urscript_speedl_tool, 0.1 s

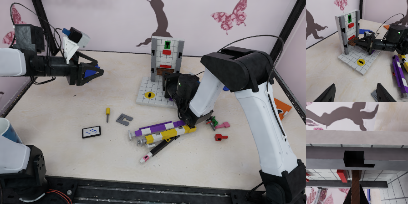R 62 466 657, -34 -2 94, 0 100 2, 7. L -169 352 523, 83 31 46, 49 0 -87, 60. Camera 543, 2 69 72, 100 -3 0

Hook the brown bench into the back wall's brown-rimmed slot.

speedl(in_tool([0.003, 0.000, 0.009, 0.03, 0.02, -0.02]), a=5) # right
rq_move(252) # right
speedl(in_tool([0.000, 0.000, 0.000, 0.00, 0.00, 0.00]), a=5) # left
rq_move(91) # left
